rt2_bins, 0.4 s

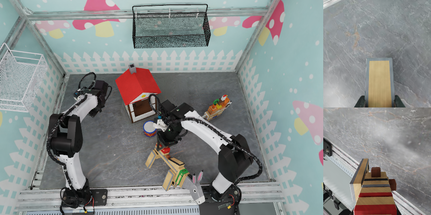R 183 -50 141, -33 42 -85, 35 -78 -52, 31. L 434 329 64, 24 49 -84, 89 -46 -2, 31. Camera -105 -27 986, 51 -3 -86, -3 -100 2

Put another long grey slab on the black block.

0 127 132 130 114 107 141 255 115 106 161 107 125 111 255
